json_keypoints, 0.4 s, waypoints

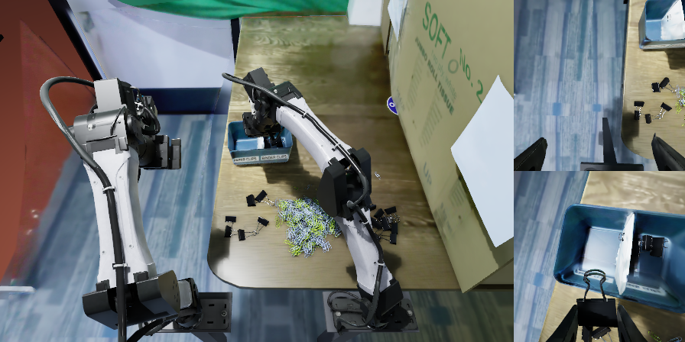R 476 62 172, 40 23 -89, 25 -96 -14, 33. L 267 280 321, 48 3 -88, 3 -100 -2, 92. Camera -149 42 866, 57 2 -82, 0 -100 -2
{"right": {"points": [428.3, 34.3, 278.3, 469.3, 87.5, 175.5, 482.3, 37.1, 168.0]}, "left": {"points": [209.6, 276.7, 426.3, 268.6, 224.3, 320.0, 265.1, 336.0, 321.7]}}

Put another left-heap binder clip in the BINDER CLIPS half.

{"right": {"points": [489.4, -19.1, 244.1, 534.6, 24.3, 140.3, 543.8, -10.2, 136.0]}, "left": {"points": [209.5, 276.7, 426.2, 268.6, 224.3, 320.0, 265.1, 336.0, 321.7]}}
